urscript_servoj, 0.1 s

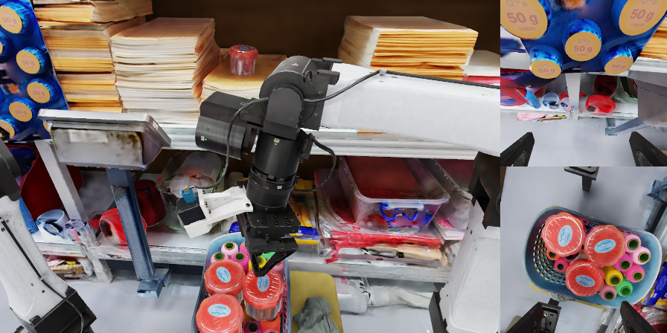R joints 76 95 99 -85 -6 -31, 62 10 -34, -7 19 -98, 96 28 -1, 76. L joints 64 91 94 -61 50 47, 278 577 40, 83 -4 -56, -1 -100 6, 95. Camera -246 -4 305, 84 5 -53, 5 -100 -2
servoj([1.3201, 1.6584, 1.7333, -1.4761, -0.1107, -0.5340]) # right
rq_move(49) # right
servoj([1.1095, 1.5917, 1.6336, -1.0694, 0.8686, 0.8274]) # left
rq_move(0) # left

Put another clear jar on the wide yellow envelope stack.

servoj([1.3294, 1.6068, 1.5479, -1.2918, -0.0179, -0.0881]) # right
rq_move(47) # right
